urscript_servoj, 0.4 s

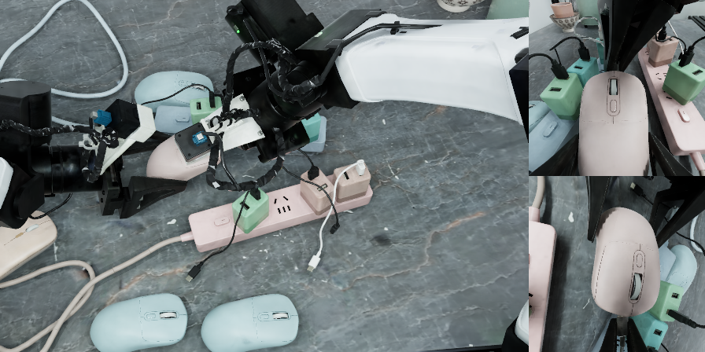R joints 38 103 66 -25 -12 -75, 311 -14 81, 23 44 -87, 84 35 41, 8. L joints -16 112 32 42 58 36, 297 70 49, 17 -93 -32, -99 -16 -4, 65. Camera -119 -12 724, 50 -4 -87, -9 -100 0
servoj([0.6606, 1.8016, 1.1539, -0.4338, -0.2091, -1.3165]) # right
rq_move(233) # right
servoj([-0.2790, 1.9571, 0.5618, 0.7335, 1.0191, 0.6210]) # left
rq_move(71) # left

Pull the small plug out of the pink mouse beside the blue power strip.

servoj([0.6191, 1.7616, 1.1456, -0.4874, -0.1912, -1.3544]) # right
rq_move(255) # right
servoj([-0.2177, 1.9873, 0.5405, 0.7037, 1.0623, 0.6855]) # left
rq_move(187) # left
